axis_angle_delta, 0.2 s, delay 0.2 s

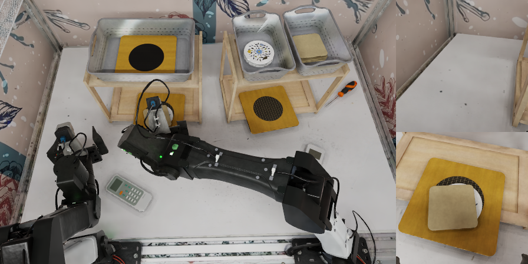R 317 148 135, 76 14 -63, 19 -98 1, 91. L 312 389 109, 92 33 -21, 33 -94 -4, 93. Camera -23 50 808, 44 -1 -90, -2 -100 0

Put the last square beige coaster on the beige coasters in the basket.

right position: 2.0 1.7 -3.8; rotation: 0.60 -0.56 -0.57 0.6; gripper: 9.3
left position: 0.0 0.0 0.0; rotation: 0.43 -0.80 0.42 0.1
